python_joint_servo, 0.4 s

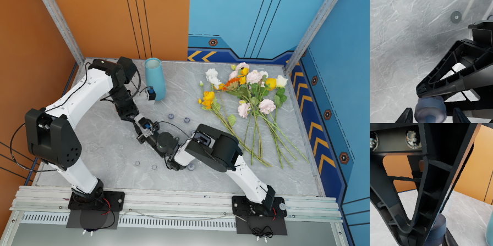R joints 64 134 62 81 17 -9, 295 183 122, 68 72 15, 71 -70 12, 25. L joints -18 97 87 -78 7 47, 292 191 148, -1 -13 -99, -91 -42 6, 41. Camera -139 -12 837, 51 0 -86, 3 -100 2
right.servo_j([1.111, 2.340, 1.082, 1.414, 0.301, -0.161])
right.gripper.move(0.025)
left.servo_j([-0.309, 1.695, 1.518, -1.358, 0.121, 0.826])
left.gripper.move(0.041)

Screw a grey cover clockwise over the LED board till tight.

right.servo_j([1.114, 2.341, 1.079, 1.420, 0.301, -0.161])
right.gripper.move(0.000)
left.servo_j([-0.308, 1.694, 1.522, -1.357, 0.124, 0.827])
left.gripper.move(0.024)
